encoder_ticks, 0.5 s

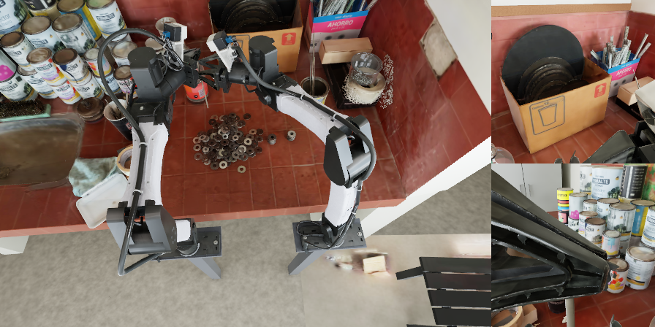R joints 31 104 90 9 -41 -4, 401 143 357, 29 95 -6, 96 -29 1, 43. L joints 0 72 73 -7 31 3, 403 148 409, 86 -51 -9, -51 -86 0, 3. Camera -198 44 902, 47 -1 -88, -5 -100 -2
2399,3234,3074,2149,1577,2007,43,2049,2872,2878,1970,2404,2087,3

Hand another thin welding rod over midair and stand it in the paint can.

2401,3234,3077,2147,1579,2011,39,2048,2870,2872,1973,2404,2081,0
